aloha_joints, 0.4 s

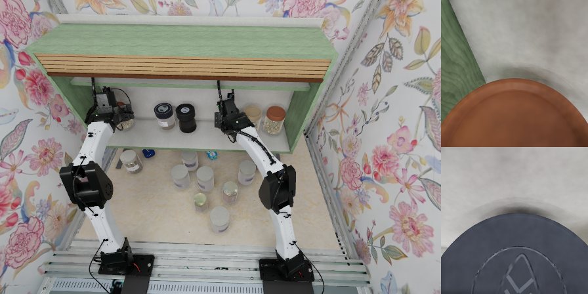R joints 28 126 129 -39 23 16, 564 -81 270, 84 0 -55, 1 -100 0, 87. L joints 10 117 115 -31 -11 -7, 573 437 279, 78 33 -53, 39 -92 0, 86. Camera -116 -58 891, 63 2 -78, 3 -100 0
[0.169, 2.038, 2.008, -0.543, -0.194, -0.129, 0.91, 0.482, 2.202, 2.255, -0.680, 0.402, 0.272, 0.92]

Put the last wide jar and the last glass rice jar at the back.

[0.166, 2.053, 2.017, -0.542, -0.207, -0.137, 0.47, 0.482, 2.216, 2.259, -0.680, 0.410, 0.277, 0.50]
